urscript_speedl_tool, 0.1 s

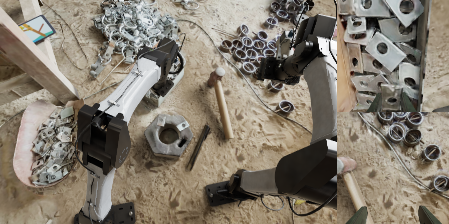R 340 491 358, 9 89 45, 98 0 -18, 63. L -43 609 377, -9 96 26, 78 23 -59, 25. Camera 682, 0 91 41, 100 0 0

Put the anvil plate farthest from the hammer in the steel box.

speedl(in_tool([0.000, 0.000, 0.000, 0.00, 0.00, 0.00]), a=5) # right
rq_move(78) # right
speedl(in_tool([0.000, 0.000, 0.000, 0.00, 0.00, 0.00]), a=5) # left
rq_move(199) # left
